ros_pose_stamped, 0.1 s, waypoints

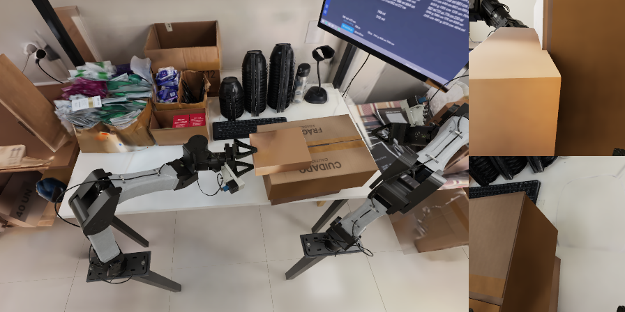R 269 -557 283, 67 40 -63, 18 -91 -38, 92. L 236 -114 251, 1 -100 -9, -5 9 -100, 91. Camera -179 -32 907, 55 -3 -83, -10 -99 -3
right_pose: {position: {x: 0.2692, y: -0.5569, z: 0.2830}, orientation: {x: -0.902, y: -0.011, z: -0.374, w: 0.217}}
right_gripper: {position: 0.0922}
left_pose: {position: {x: 0.2363, y: -0.1140, z: 0.2515}, orientation: {x: 0.021, y: -0.737, z: 0.675, w: 0.012}}
left_gripper: {position: 0.0914}

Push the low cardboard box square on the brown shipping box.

right_pose: {position: {x: 0.2684, y: -0.5561, z: 0.2839}, orientation: {x: -0.902, y: -0.012, z: -0.375, w: 0.216}}
left_pose: {position: {x: 0.2402, y: -0.0742, z: 0.3015}, orientation: {x: 0.003, y: -0.749, z: 0.663, w: -0.004}}
left_gripper: {position: 0.0922}
